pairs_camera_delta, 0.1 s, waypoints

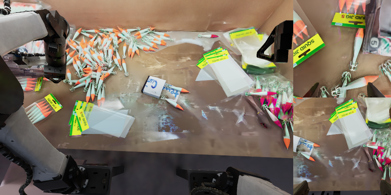R 286 -90 296, 4 -4 100, 100 3 -4, 93. L -356 -92 570, -46 41 78, -18 -91 37, 61. Camera 549, -2 -42 -91

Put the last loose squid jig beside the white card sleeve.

R: position x=+0 y=+0 z=+0 | L: position x=-5 y=-2 z=+12 rotation rx=-0.4 ry=-0.9 rz=+0.3 grip=+1
